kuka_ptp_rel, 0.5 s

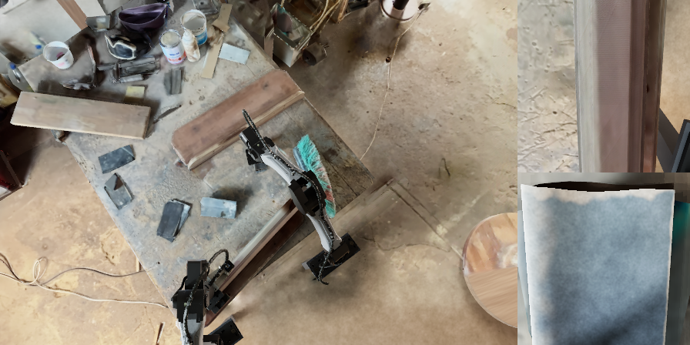R joints 3 136 111 -54 6 24, 507 -268 24, 21 -9 -97, -37 -93 1, 50. L joints -33 73 79 -89 8 45, 164 147 223, 3 -19 -98, -98 -21 1, 93. Camera 98 10 1415, 24 -17 -96, -57 -82 0

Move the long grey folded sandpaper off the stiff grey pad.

R: PTP_REL {A1 -0.04, A2 0.73, A3 1.39, A4 -1.31, A5 -0.03, A6 -0.07}
R: GRIP(69.8)
